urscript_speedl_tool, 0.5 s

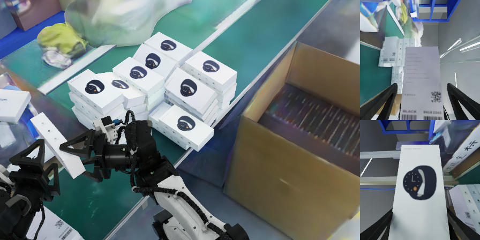R -259 650 414, -100 1 0, 1 100 -1, 79. L -315 650 416, 13 3 99, -1 -100 3, 94. Camera 912, 0 78 63, 100 1 0

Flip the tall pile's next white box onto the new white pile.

speedl(in_tool([-0.026, -0.001, 0.011, 0.00, -0.10, 0.01]), a=5) # right
rq_move(69) # right
speedl(in_tool([0.000, 0.000, 0.000, 0.00, 0.00, 0.00]), a=5) # left
rq_move(1) # left
